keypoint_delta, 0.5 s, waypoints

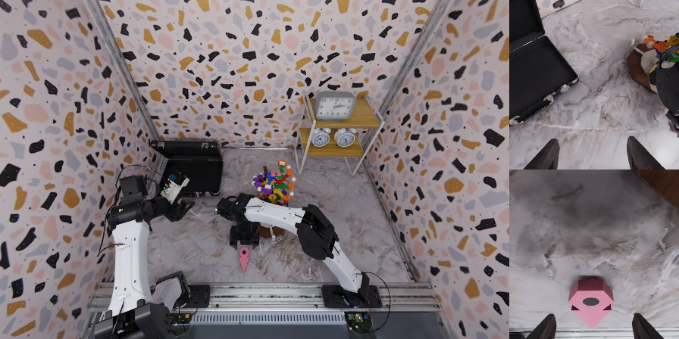R -21 836 294, 1 97 -26, 100 -1 0, 60. L -227 640 385, 46 64 62, 80 0 -60, 58. Camera 879, 2 77 64, 100 -2 0

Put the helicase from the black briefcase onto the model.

R499529490493500502502502502 L500500500503500498496500503
